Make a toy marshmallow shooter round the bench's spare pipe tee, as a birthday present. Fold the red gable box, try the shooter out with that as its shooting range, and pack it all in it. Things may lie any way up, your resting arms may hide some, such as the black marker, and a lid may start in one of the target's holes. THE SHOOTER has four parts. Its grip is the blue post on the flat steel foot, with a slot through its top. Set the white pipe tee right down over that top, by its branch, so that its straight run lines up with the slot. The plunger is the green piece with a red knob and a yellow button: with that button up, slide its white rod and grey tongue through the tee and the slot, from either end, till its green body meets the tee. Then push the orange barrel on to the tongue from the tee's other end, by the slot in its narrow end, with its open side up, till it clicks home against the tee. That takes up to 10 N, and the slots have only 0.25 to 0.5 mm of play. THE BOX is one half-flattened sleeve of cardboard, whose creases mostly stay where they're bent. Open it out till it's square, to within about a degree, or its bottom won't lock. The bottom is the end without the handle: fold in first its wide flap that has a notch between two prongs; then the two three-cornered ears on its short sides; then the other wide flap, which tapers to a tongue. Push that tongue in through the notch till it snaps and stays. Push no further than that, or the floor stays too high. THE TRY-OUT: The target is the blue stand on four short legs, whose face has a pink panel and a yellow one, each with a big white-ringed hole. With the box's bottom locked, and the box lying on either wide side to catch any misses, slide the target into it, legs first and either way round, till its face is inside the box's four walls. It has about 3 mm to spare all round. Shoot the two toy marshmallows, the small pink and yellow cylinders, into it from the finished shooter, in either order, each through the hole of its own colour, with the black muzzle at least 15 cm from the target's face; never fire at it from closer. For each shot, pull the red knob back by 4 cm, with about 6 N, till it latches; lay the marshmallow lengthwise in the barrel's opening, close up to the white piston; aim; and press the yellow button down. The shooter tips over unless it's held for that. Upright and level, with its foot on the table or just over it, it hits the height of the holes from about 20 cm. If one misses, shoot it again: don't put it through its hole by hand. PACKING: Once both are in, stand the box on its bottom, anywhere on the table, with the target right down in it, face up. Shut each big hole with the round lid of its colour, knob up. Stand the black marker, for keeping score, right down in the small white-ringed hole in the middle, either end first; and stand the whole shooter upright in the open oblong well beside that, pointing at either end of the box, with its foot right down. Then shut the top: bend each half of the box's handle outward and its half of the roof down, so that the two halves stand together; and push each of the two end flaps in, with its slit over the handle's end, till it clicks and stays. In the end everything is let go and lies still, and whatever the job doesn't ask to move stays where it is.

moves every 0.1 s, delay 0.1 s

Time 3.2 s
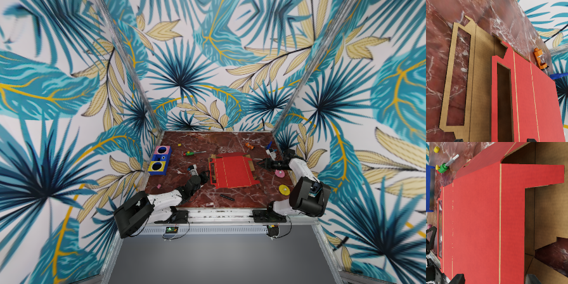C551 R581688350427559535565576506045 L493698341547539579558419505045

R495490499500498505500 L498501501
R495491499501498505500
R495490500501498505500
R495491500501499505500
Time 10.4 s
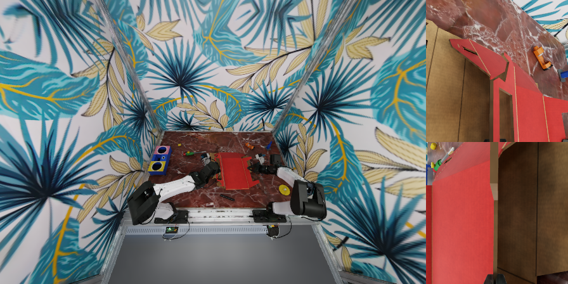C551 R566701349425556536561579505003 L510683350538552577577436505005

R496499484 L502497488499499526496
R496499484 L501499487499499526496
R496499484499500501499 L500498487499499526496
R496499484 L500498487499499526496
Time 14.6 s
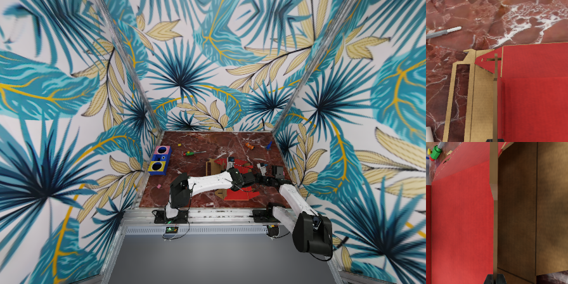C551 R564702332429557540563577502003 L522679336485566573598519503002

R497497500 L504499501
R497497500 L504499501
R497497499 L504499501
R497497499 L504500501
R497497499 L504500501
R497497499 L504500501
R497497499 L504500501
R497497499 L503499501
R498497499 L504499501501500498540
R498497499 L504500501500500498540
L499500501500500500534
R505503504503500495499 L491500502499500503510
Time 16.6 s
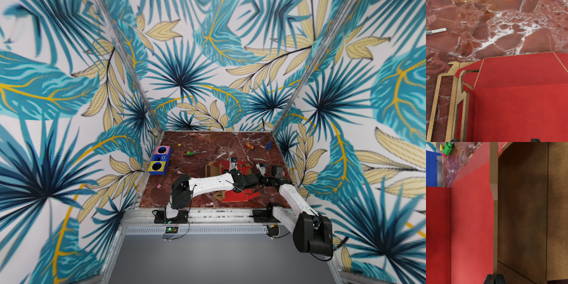C551 R562700330423553537557582500003 L529677334493565575600508502050

R508504506504501493499 L480492489498499510500
R508504506504501493499 L477497496498498511500
R508504506504501493499 L476501501498497512500
R508504506503501494499 L477502503498498511500
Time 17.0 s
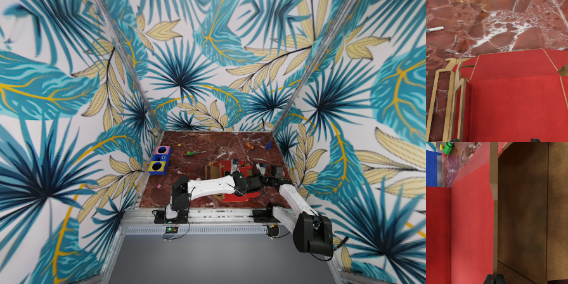C551 R562700330423553537557582500003 L530673330495565575600507501050

R508504506503501494499 L479501503498498510500
R507504506503502494499 L479501503498499510500
R507504505502502494499 L479500503498499510500
R507504506502502494499 L479500503498499510500
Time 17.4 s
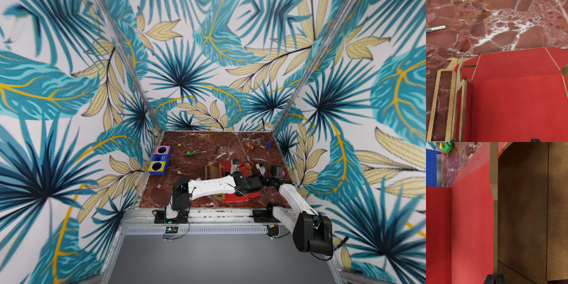C551 R562700330423553537557582502003 L530674330494566575600508502050

R507504506502502494499 L479500503498499510500
R507504506502502494499 L479500503498499510500
R507504506502502494499 L479500503498499510500
R507504506502502494499 L481500501498499509500
R507503505502502495499 L484500502499499508500
R506503504501502496499 L488500501499500506500
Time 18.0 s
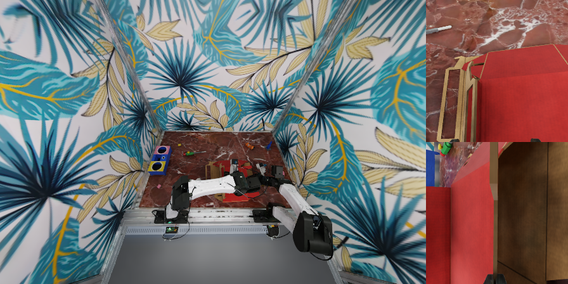C551 R562700331425554537559581502003 L527674330490566575599512502050

R504503503501502497499 L491499500499500504500
R503502502 L492499500499500503500
R503502502 L492499501500500503500
R503501502 L493499501500500503500
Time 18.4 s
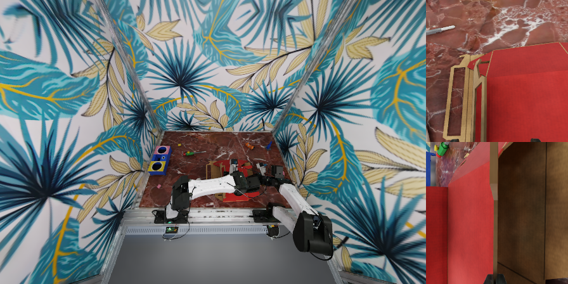C551 R563700331426555538561580502003 L527674330489566574599513502050

R503501501 L493499501500500503500
R502501501 L493499501500500503500
R502501501 L493499501500500503500
R502501501 L493499501500500503500
R503501501 L493499500499500503500
R502501501 L494500500
R502501501 L496499500
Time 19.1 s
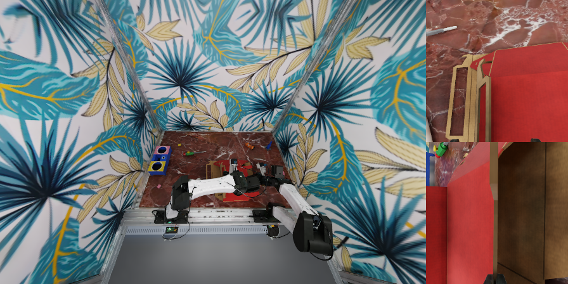C551 R563701332426556538561579502003 L526674330488566574599515503050

R502500501 L497499499
L497499499
L498499499
L498499499
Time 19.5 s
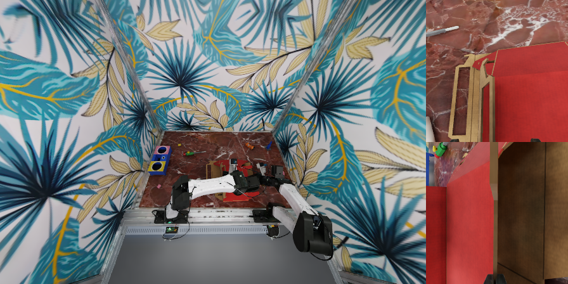C551 R563701332427556539561579502003 L525674330488566574599516503050

L498499499
L498499499
L498499499
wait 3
L498489500499500492500
L497478501498500485500
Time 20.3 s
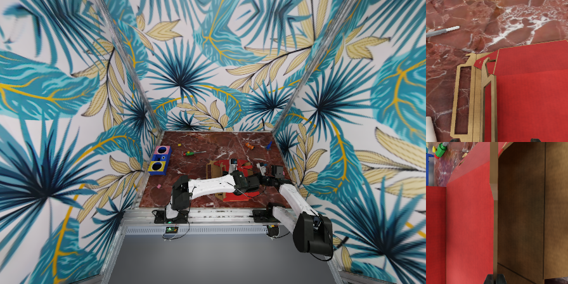C551 R563700332427556539562579503003 L525674330487566574599517502050

L493477504495499478500
L492482506492498474500
L489498507488499474491
L491510507486500475491
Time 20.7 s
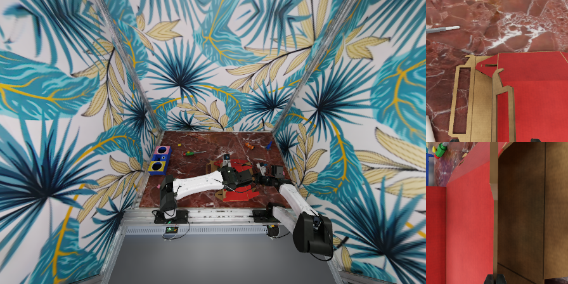C551 R563700332427556539562579503003 L518667332497570572600500505048

L492521505485502475486
L494524504486503473491
L495527501487505472487
L497526500489506471491
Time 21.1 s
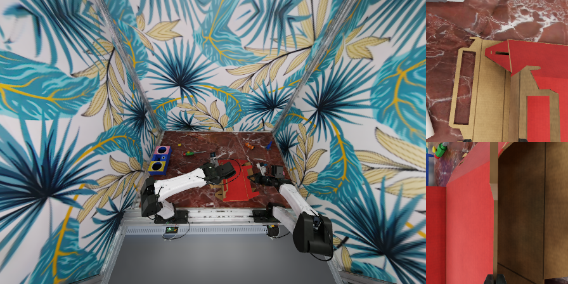C551 R563700332427556539562579502003 L506675334507579561598483511031

L508516500492507475495
R501501499 L512516500494507474490
R502501497 L513519501495507472491
R502501497 L510517501496506477495
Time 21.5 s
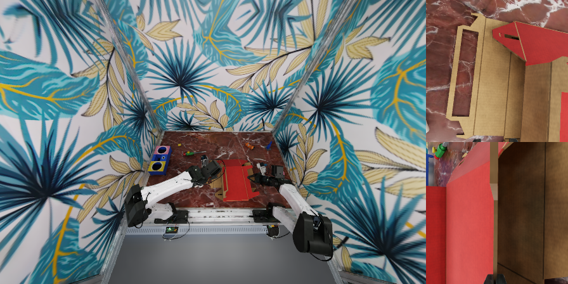C551 R564700332427556540562579502003 L499685334523582553593465513018

R502501495 L514516503497506475492
R501502493 L520515507498506470492
R502502491 L520522511497504468490
R501501490499497501499 L522522514497503467495
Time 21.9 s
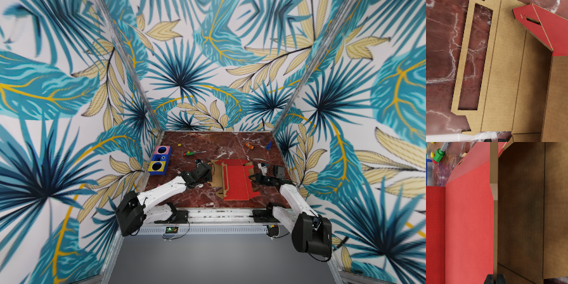C551 R565701332429556541562578501003 L495697333537581547585451518003

R500501489499497502499 L533513520498502467500
R498500489499496502499 L536508524497500468500
R497499490500496502499 L535501523498499472500
R495498491500495503499 L533497521499499476500
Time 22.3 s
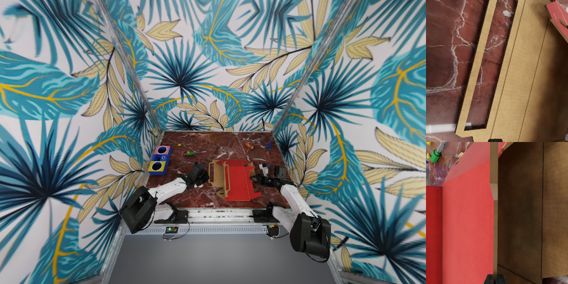C551 R567701331430558542563577500003 L496709337551575542573437525000

R494498492500496503499 L529495518500499480500
R494498493499496503499 L525496516499499483500
R494498493499496503499 L521497514499499486500
R494498493499496503499 L518497512499499487500
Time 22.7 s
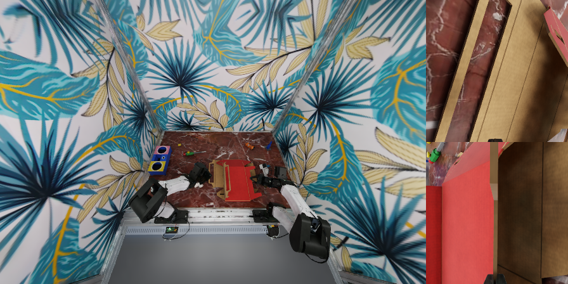C551 R568701331430558542564577501003 L501712341558570542564429530000

R494498493499496503499 L517497510499500489500
R494498494499496504499 L516497510500500489500
R494498494499497504499 L516497510499500490500
R494498494499496504499 L515497510499500490500
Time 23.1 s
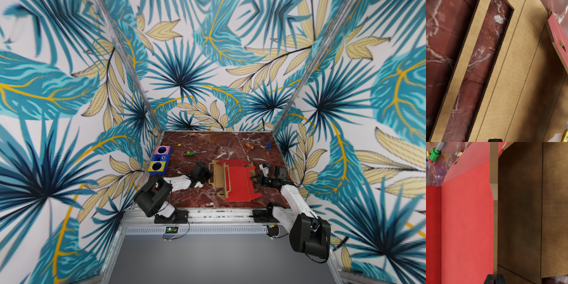C551 R568701330430558542564577501003 L502714343560568542560427533000

R494498494499497504499 L514495508500500491500
R494498494499497504499 L514492508501501491500
R494498494499497504499 L513491507502501492500
R494498494499497504499 L513492506502502493500
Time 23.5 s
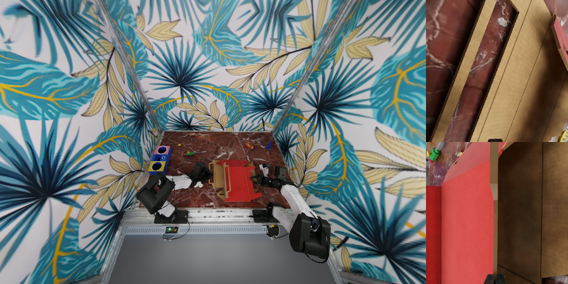C551 R568701330430558542564577501003 L503715344561567541557426535000

R494498494499497504499 L512493505501502494500
R494498494499497504499 L511493504501502494500
R494498494499497504499 L511493504501502494500
R494498494499497503499 L511493504501502494500
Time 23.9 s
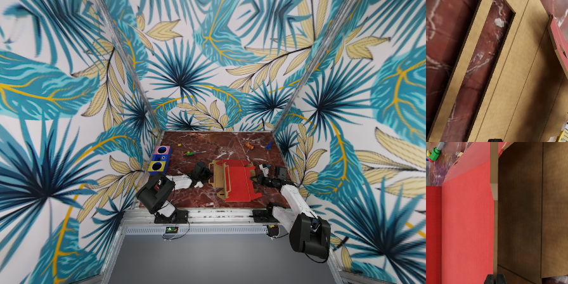C551 R567701330429557542563577502003 L503715344562567542557426535000

R495499495499497503499 L511493504501502494500
R497500497 L511493504501502494500
R498500498 L510493505501501495500
R498500498 L508494505501501496500
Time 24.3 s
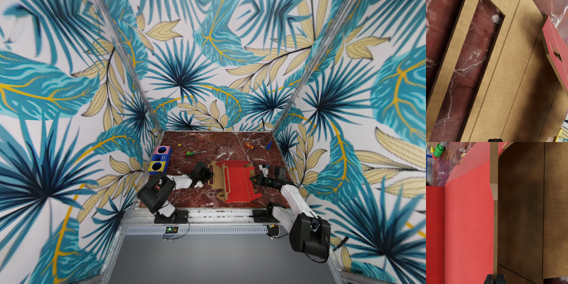C551 R567701329428556540562578502003 L504715344563566541556425535000

R498500498 L506493504502501497500
R498500499 L505494504
L504496503
L503496503
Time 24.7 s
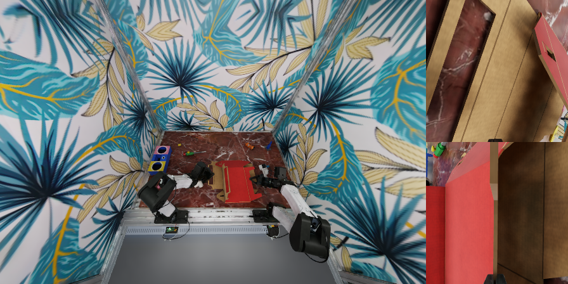C551 R566701329427556540562579503003 L505714345565564541554423534000

L503496503
L502497503
L502497503
L502497503
L502497503
